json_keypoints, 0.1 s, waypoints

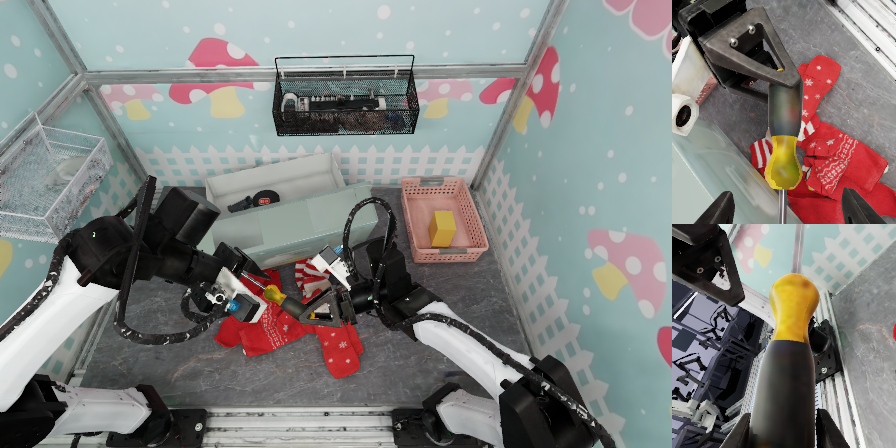R 155 -24 257, -26 96 -12, 61 7 -79, 34. L 167 66 331, 10 -60 -80, -71 52 -47, 61. Camera -120 -78 881, 62 0 -78, 0 -100 0
{"right": {"points": [186.2, -138.5, 271.4, 138.0, -25.5, 278.8, 171.1, -21.6, 235.9]}, "left": {"points": [155.5, 137.3, 426.9, 138.3, 86.3, 312.3, 195.7, 44.7, 350.5]}}

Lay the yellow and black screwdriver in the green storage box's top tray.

{"right": {"points": [186.2, -138.4, 271.1, 141.9, -25.0, 273.5, 167.4, -22.1, 240.3]}, "left": {"points": [158.5, 133.7, 422.4, 142.8, 84.1, 307.0, 199.8, 41.9, 345.6]}}
